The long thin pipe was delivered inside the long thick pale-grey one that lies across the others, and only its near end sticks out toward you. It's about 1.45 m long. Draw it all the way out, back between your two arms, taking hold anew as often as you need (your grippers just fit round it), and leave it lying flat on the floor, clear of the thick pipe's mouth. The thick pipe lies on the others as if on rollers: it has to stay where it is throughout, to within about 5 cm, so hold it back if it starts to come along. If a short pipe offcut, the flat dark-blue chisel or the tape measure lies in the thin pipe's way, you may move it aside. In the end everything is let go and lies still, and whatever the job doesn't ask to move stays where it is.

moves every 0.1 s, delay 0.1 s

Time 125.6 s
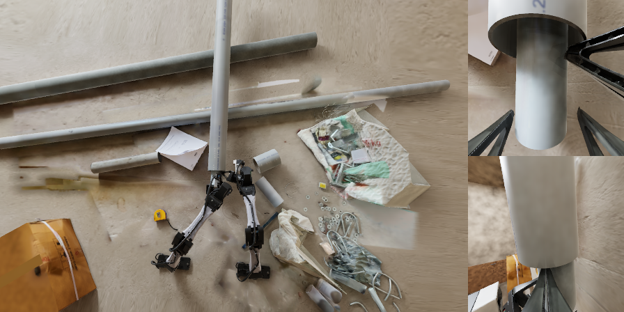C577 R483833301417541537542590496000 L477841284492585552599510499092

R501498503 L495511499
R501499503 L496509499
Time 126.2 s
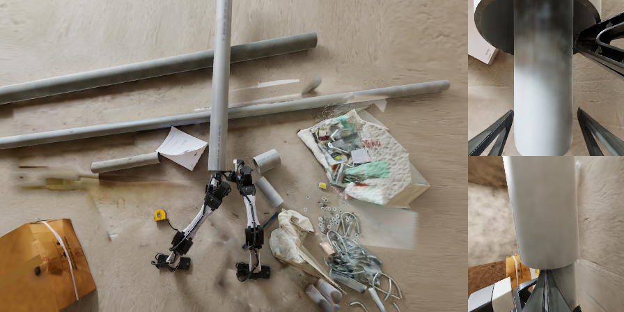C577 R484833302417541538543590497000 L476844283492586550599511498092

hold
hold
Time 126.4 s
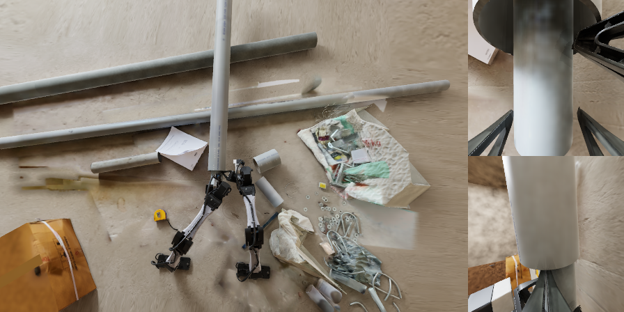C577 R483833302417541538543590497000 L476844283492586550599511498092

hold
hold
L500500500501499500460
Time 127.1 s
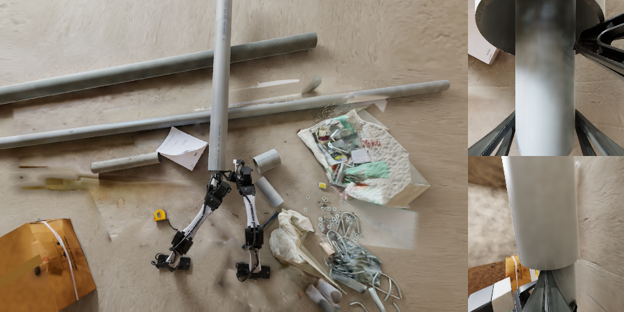C577 R483833302417541538543590497000 L475844284491586550599511499077

L499495490500498499490
L497491480500497498490
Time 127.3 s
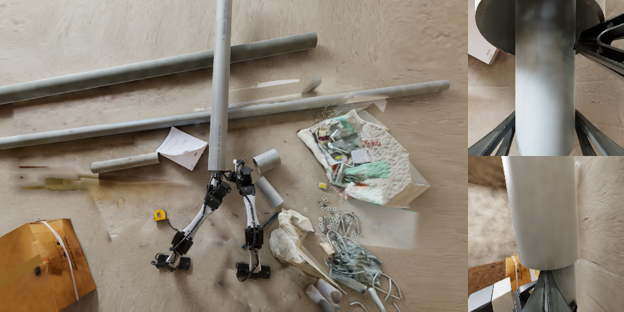C577 R483833302417541538543590497000 L475844284491586550599511499077

L496492460500496498490
L494493442499495498490
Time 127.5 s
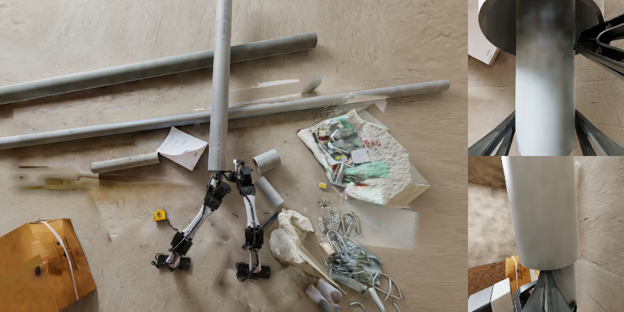C577 R483833302417541538543590496000 L475844282492585552599510499077

L495495427498495498490
R501499501 L498495424499494497490
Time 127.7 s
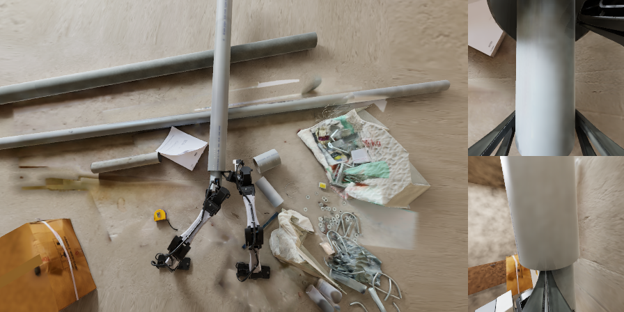C577 R483833301417541537543590496000 L474845271491585551599511499077

R502499503 L498495426500494496490
R504499504 L498494427501494496490
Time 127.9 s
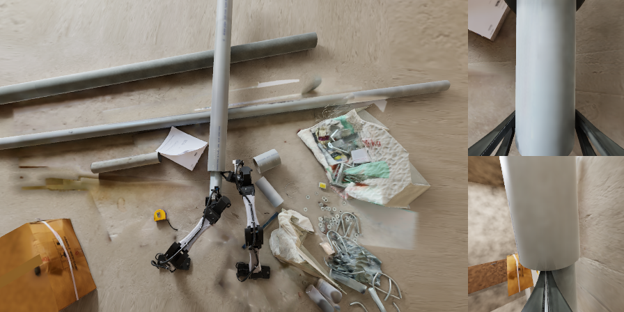C577 R482833301416541536542591495000 L474846259490586551599512499077

R505499505502501499500 L498494428501493495490
R504498505503502499500 L499494429501493494490
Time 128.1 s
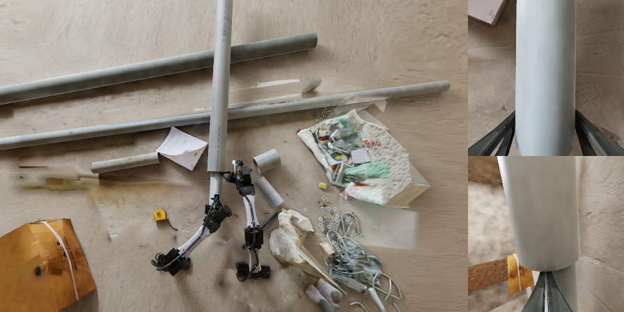C577 R482833300416541535542591495000 L474847248489585551599513499077

R503498506503502499500 L499493430501492493490
R504499506503502499500 L498493429500491493490
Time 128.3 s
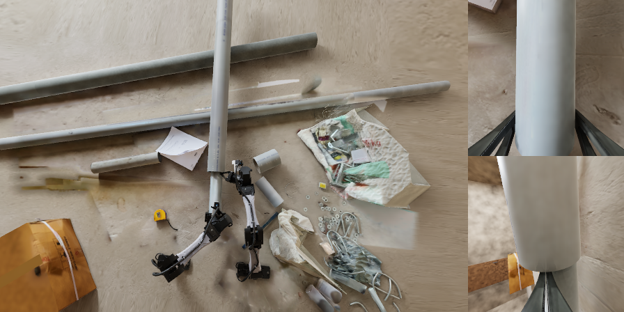C577 R482833300416541535542591495000 L473848237488585551599514499077

R504499505503502499500 L500493429501491492490
R504499504502502499500 L500492430501490490490
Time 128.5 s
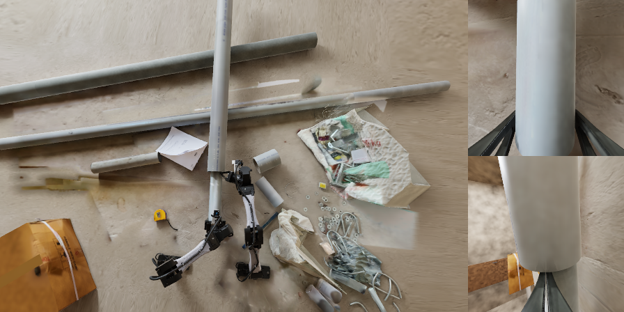C577 R482833301416540535542591496000 L473849228487585551599515500077

R504499503 L500493431501490490490
R504500502 L501493433501490489490
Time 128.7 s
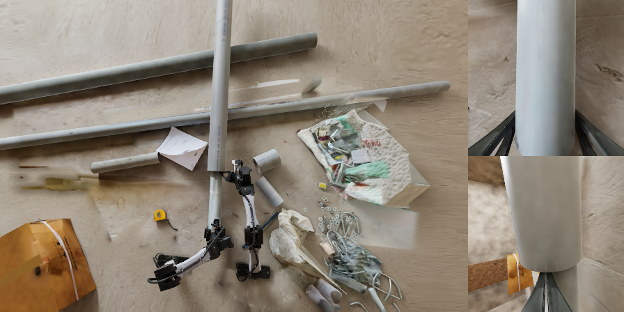C577 R481833301416540536542591497000 L473849216487585551599516500077

R503500502 L501493433501490489490
R503500501 L501492434501490488490
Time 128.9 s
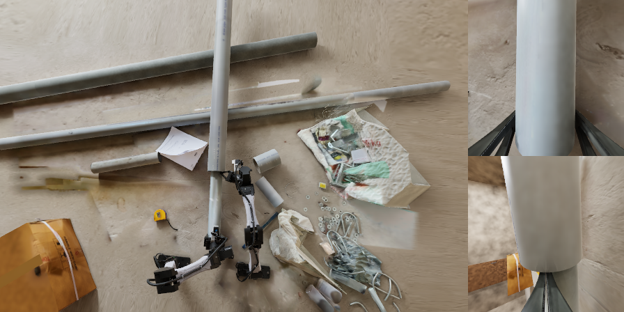C577 R482833301416540537542591497000 L473851202487585551599516500077

R503500500 L501492433501491489490
R502500500 L502492435501491489490
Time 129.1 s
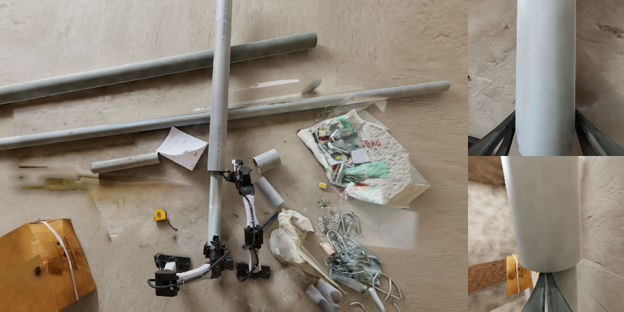C577 R482833302416540537542591497000 L473851191487585551599515500077

R502500499 L502493435501491490490
R502500499 L505494436501492491490
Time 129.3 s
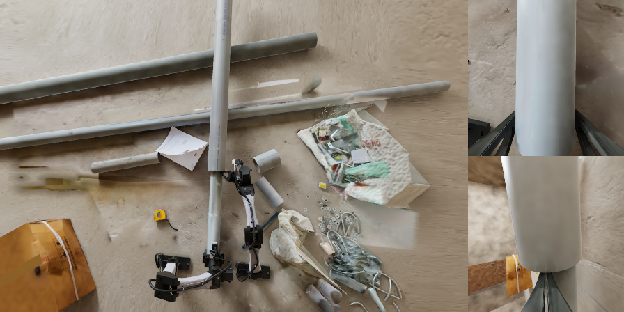C577 R482833302416540537543590497000 L472852182487585551599515499077

R502499499 L508493437500495492490
L511492437500497492490
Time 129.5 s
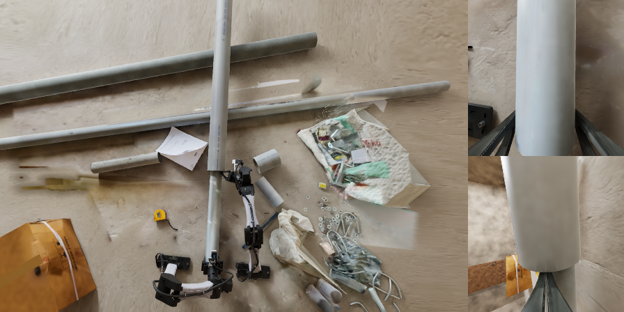C577 R482833302417541537543590497000 L471853169486584552599517499077

R501499499 L510497451499498493490
R500498498 L511502464499499493490
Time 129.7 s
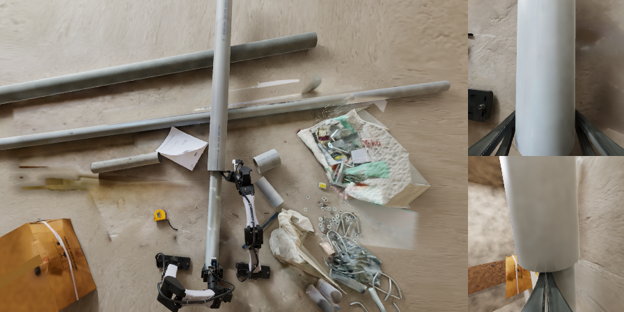C577 R482834302417541538543590497000 L471854163486584552599516499077

R500498498 L509499480499499495490
R500498498 L508499485498499496490
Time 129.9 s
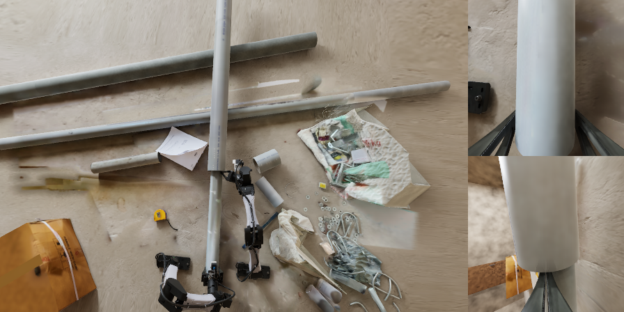C577 R482834302417541538543590497000 L472855160488583554599515499077

R499497498 L508497486497499496515
R499497498 L507496486496499496515
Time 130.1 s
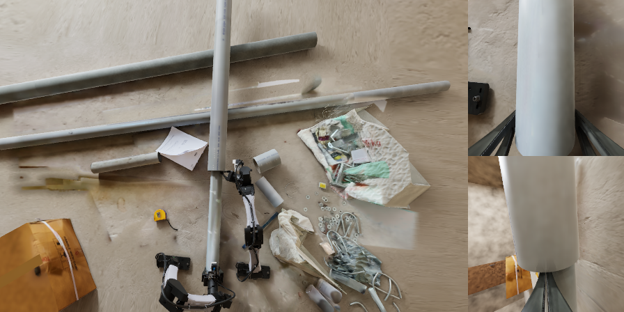C577 R482834302417541538543590496000 L472855159488583555599515499078

R499497498 L507496487496499496513
R499497498 L508495492497499497500
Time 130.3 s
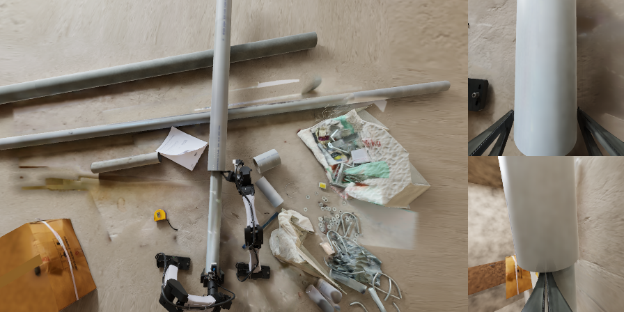C577 R482834302417541538543590496000 L472855157488584553599514499090

R499497498 L506495496499500497500
R499497498 L503497498
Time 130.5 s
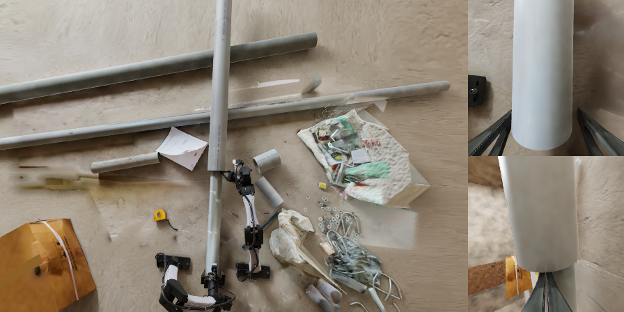C577 R482834302417541538543590496000 L474854156490585551599512500090

R499498499 L501498500
R499498499 L501498501
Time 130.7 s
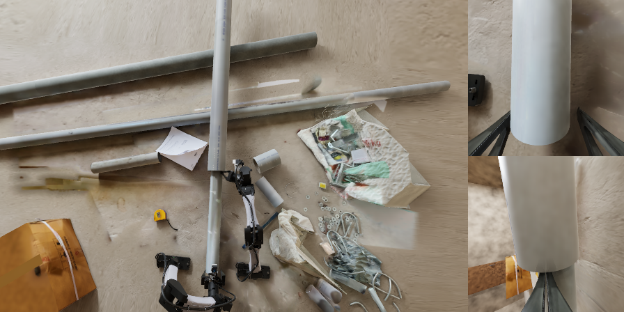C577 R482834302417541538543590496000 L473854155490585551599512500090

R500498499 L501498501
R500498499 L501498501
L501498501
L501498501
L501498501
L501498501
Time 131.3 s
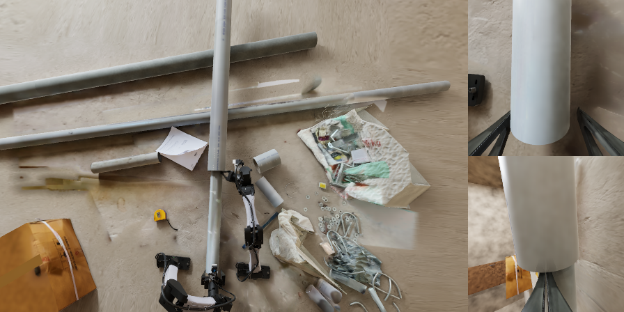C577 R483834302417541538543590496000 L474854156490585551599512500090

hold
R499498500
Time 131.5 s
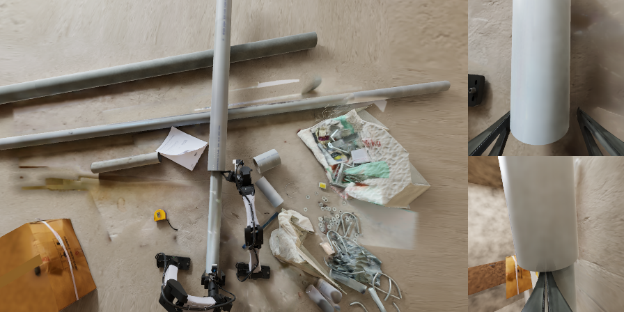C577 R483834302417541538543590496000 L474854156490585552599512500090

R499499500
R498499500
R498499500
L502488503
L503478505
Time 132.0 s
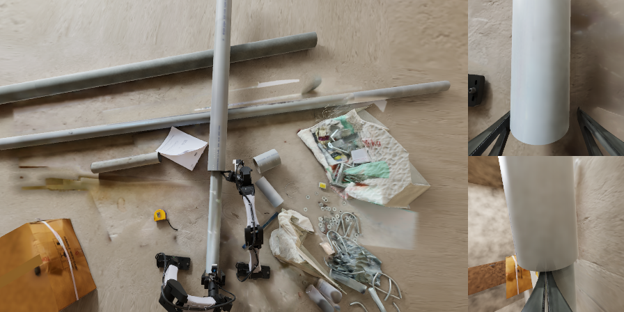C577 R483834302417541538543590496000 L474854156490585552599512500090

L505465517
L507458529
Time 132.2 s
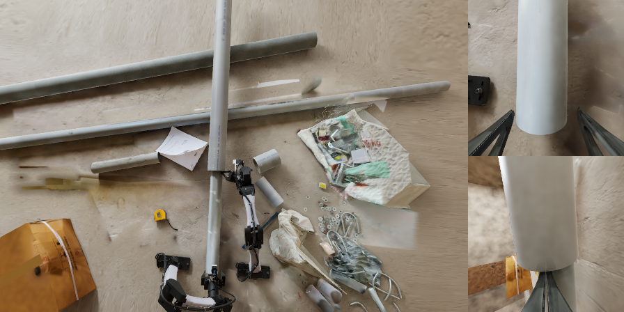C577 R483834302417541538543590496000 L474850156490585552599512499091

L507460552
L507464566499501501500
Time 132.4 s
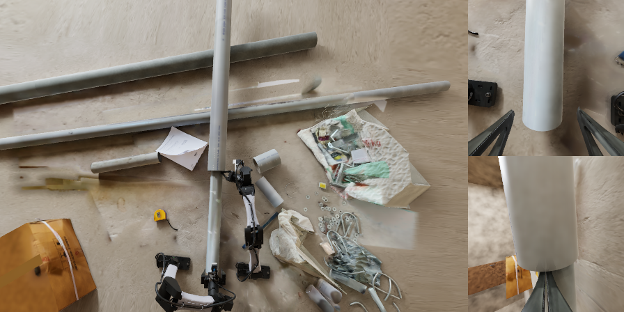C577 R483834302417541538543590496000 L476841164491586551600509502091

L504475578499503503500
L503483581499506504500
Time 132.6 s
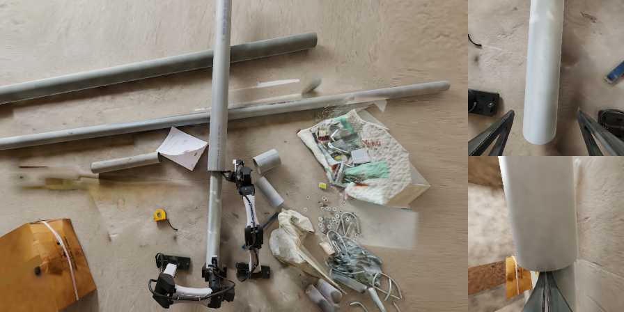C577 R483834302417541538543590496000 L476835177490586550599508506091

L502489582499508505500
L500493582499509507500
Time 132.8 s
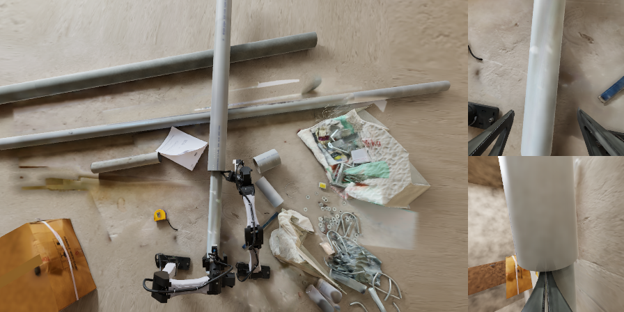C577 R483834302417541538543590496000 L477833191491586550600506507091

L500493582499509507500
L502493582498509506500
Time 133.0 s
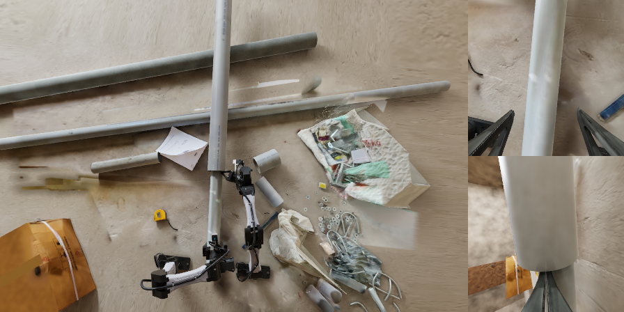C577 R483834302417541538543590496000 L476831206491586550600506507091

L503496581497509506500
L504502580495509507500
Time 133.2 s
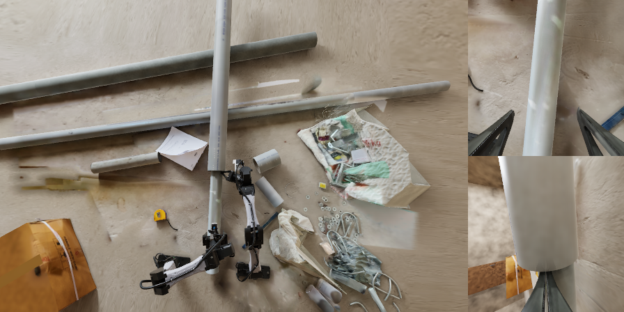C577 R483834302417541538543590496000 L476828217491586551600506508091

L505504578494509507500
L506503579494509505500
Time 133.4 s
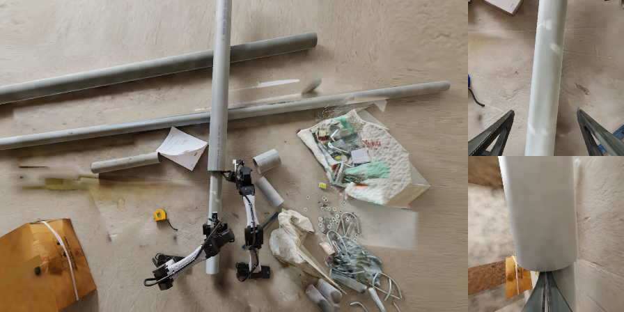C577 R483834302417541538543590496000 L476826235489586550599508507091

L507504579494508503500
L508504580494508503500
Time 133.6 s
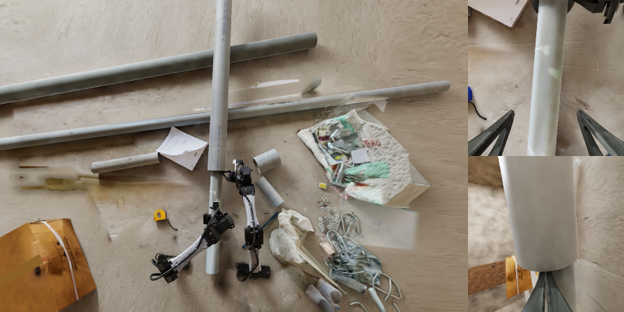C577 R483834302417541538543590496000 L476825245489586550599509506091

L506515573494507503500
L505525567494507502500
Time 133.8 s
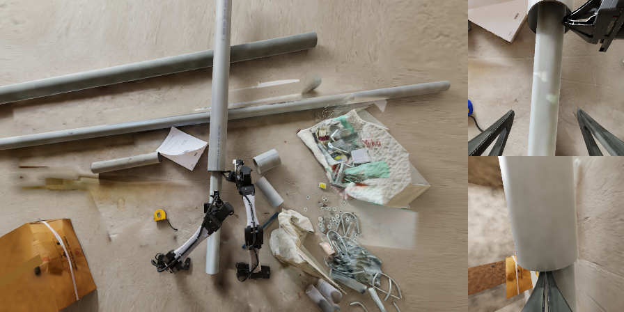C577 R483834302417541538543590496000 L477823263489586550599509505091

L502538552494506502500
L501546542494505501500
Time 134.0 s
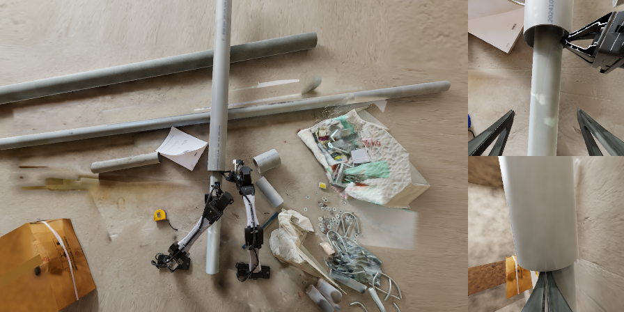C577 R483834302417541538543590496000 L476827273489586549599511503091

L502546529495505501500
L502542522496504500500
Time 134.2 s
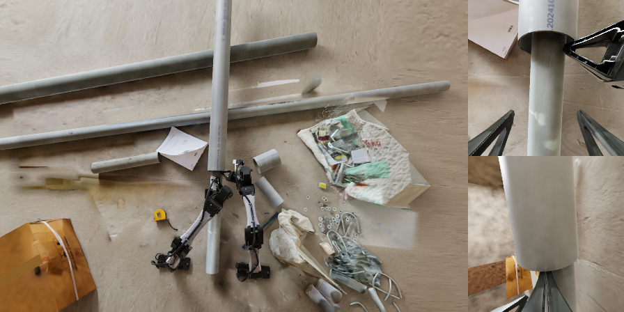C577 R483834302417541538543590496000 L476833279489587548599511502091

L501538516496503500500
L499538513496502500500
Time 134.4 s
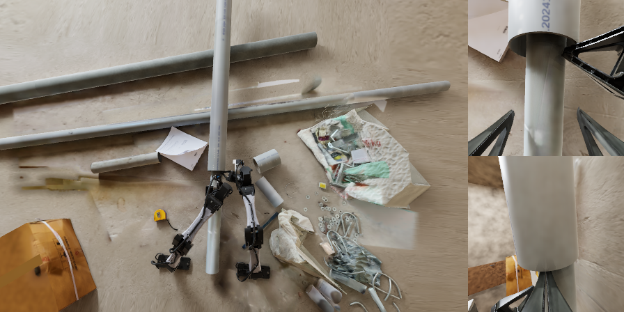C577 R483834302417541538543590496000 L477835281490587549599511501091

L498535508495502501500
L497531502494502501500
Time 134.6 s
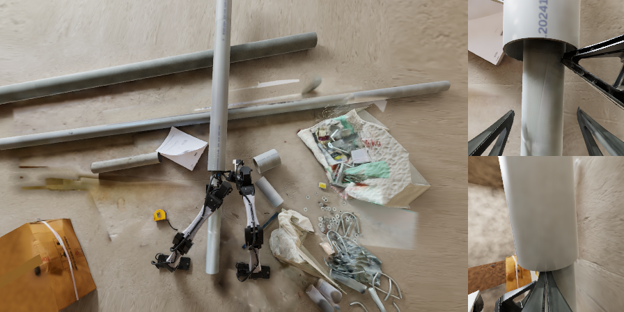C577 R483834302417541538543590496000 L477837284491586550599510501091

L498527499494502501500
L498526498494501501500
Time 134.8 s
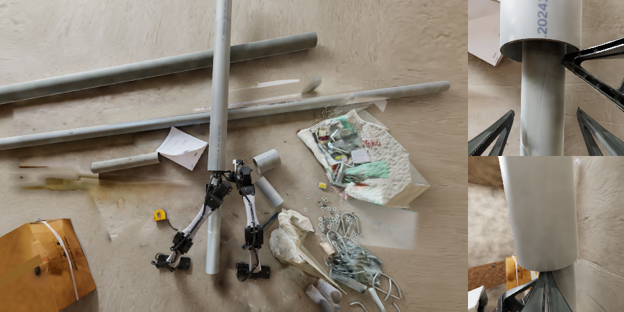C577 R483834302417541538543590496000 L477837284491586550599510500091

L497527498494501501500
L497526498494501501500
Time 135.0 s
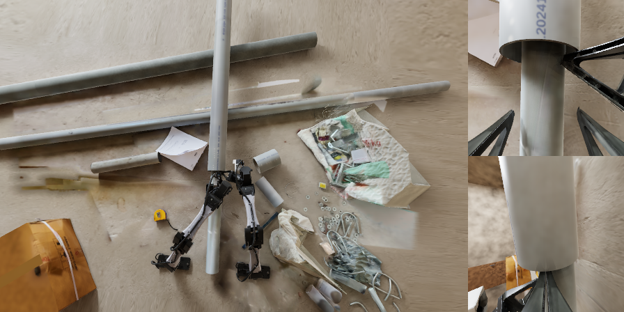C577 R483834302417541538543590496000 L477838284491586550599510500091

L497524498495501501500
L499516498496500501500
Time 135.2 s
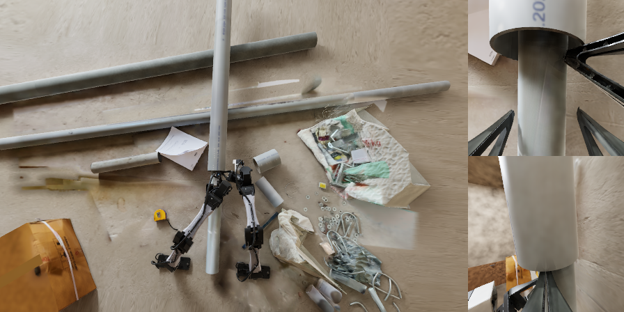C577 R483834302417541538543590496000 L476843284491588547599511499091

L500506499
hold
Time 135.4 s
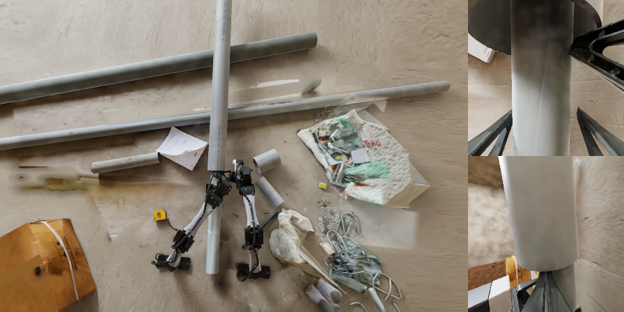C577 R483834302417541538543590496000 L476845284490588546599511499091

L501496500
L501496500
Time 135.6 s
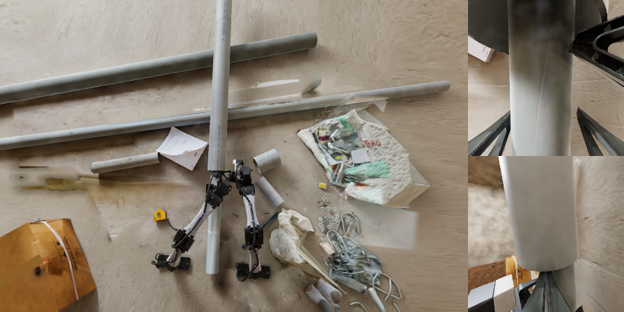C577 R483834302417541538543590496000 L476845284490589545599511499091

L501496501
L501495502
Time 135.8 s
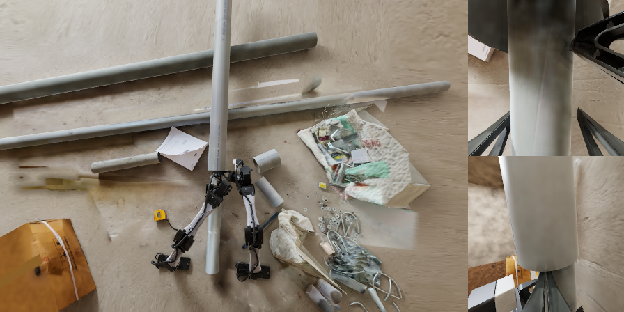C577 R483834302417541538543590496000 L476845283490589545599512499091

L502495502
L501496502
